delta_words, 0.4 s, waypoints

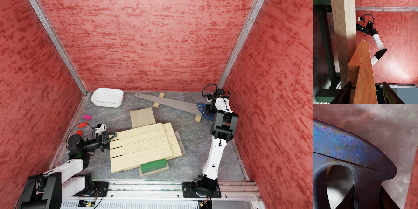R 419 855 632, 12 94 31, 98 -16 9, 28. L -223 700 344, 94 1 35, 0 -100 3, 45. Camera 885, 0 77 64, 100 0 0

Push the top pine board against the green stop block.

R right 0 tipaway 0 close 28 L left 12 down 1 near 8 tipaway 1 open 1
